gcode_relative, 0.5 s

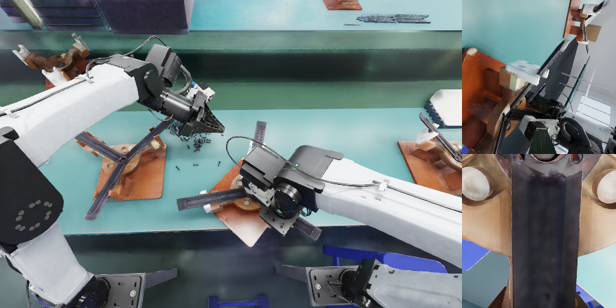R 158 -135 84, -6 -9 -99, 73 -69 2, 45. L 357 10 187, -19 -86 -48, 5 -50 87, 2. Camera 69 -1 586, 47 -3 -88, -3 -100 2

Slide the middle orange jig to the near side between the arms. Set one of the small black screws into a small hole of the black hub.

T1 G91 G1 X-1.1 Y-0.9 Z0.0 A-0.3 B0.3 C0.2 S60.1
T2 G91 G1 X0.0 Y0.0 Z0.0 A0.0 B0.0 C0.0 S0.0
